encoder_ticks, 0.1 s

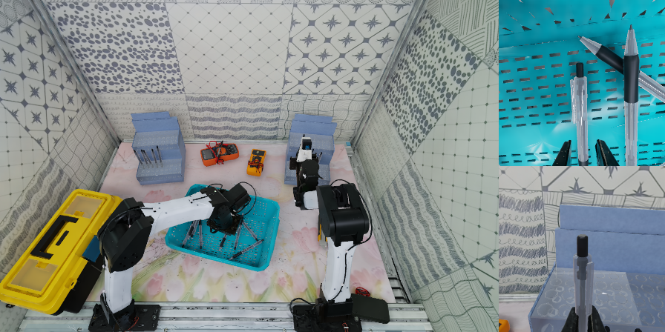R joints 6 119 58 63 9 -3, 562 -278 171, 100 -7 2, -7 -100 5, 8. L joints -50 114 83 -50 -7 -28, 277 11 43, 16 -5 -99, -35 -94 -1, 22. Camera -115 -67 888, 63 0 -78, 0 -100 1
2119,3397,2709,2762,2154,2012,8,1484,3351,2992,1482,1971,1725,22

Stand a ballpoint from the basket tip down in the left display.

2112,3413,2704,2768,2130,2008,0,1488,3351,2974,1503,1968,1712,22
